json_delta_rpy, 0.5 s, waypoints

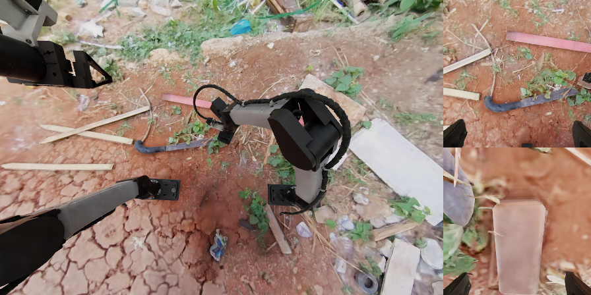R 284 -10 51, 1 5 -100, 93 -37 -1, 85. L 276 335 438, 48 -1 -88, -1 -100 1, 93. Camera 65 11 683, 23 1 -97, 4 -100 0

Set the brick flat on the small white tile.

{"right": {"position": {"x": -0.9, "y": 5.4, "z": -47.3}, "rotation": {"roll": 1.0, "pitch": -0.3, "yaw": -0.5}, "grip": 0.90}}
